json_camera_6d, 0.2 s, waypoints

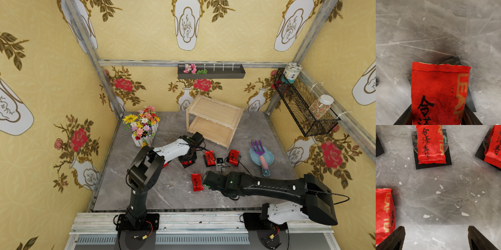R 158 281 805, 0 12 99, 100 -5 1, 73. L -9 199 930, -7 42 90, 99 -10 12, 49. Camera 883, 0 -64 -77
{"right": {"position": [0.158, 0.281, 0.805], "rotation": [-0.054, -0.991, 0.120, 0.999, -0.053, 0.011], "gripper": 0.073}, "left": {"position": [-0.009, 0.199, 0.930], "rotation": [-0.140, -0.902, 0.409, 0.988, -0.098, 0.124], "gripper": 0.049}}

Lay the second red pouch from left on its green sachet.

{"right": {"position": [0.098, 0.299, 0.789], "rotation": [-0.061, -0.998, -0.032, 0.997, -0.062, 0.038], "gripper": 0.075}, "left": {"position": [-0.008, 0.196, 0.929], "rotation": [-0.143, -0.898, 0.415, 0.988, -0.107, 0.109], "gripper": 0.036}}
